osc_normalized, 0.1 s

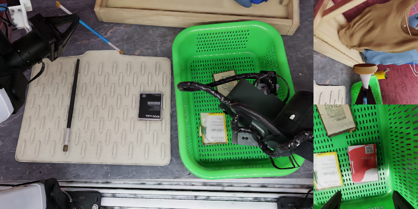R 174 -155 84, 27 -6 -96, -8 -100 4, 74. L 389 250 201, 75 -63 -19, -10 -40 91, 5. Camera 7 11 705, 34 9 -94, 3 -100 -8

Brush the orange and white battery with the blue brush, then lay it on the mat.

[-0.001, 0.002, -0.006, 0.003, 0.003, 0.000, -0.54, 0.000, 0.000, 0.000, 0.000, 0.000, 0.000, 1.00]
